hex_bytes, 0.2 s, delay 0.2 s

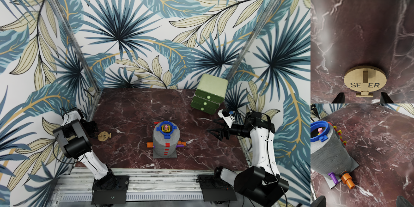R 331 637 342, -74 51 45, 60 18 78, 83. L -388 835 377, 26 97 2, -12 1 99, 42. Camera 890, 1 79 61, 100 -2 0

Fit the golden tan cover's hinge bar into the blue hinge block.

8008008008008008000EF7FD7FD8547FB804802860
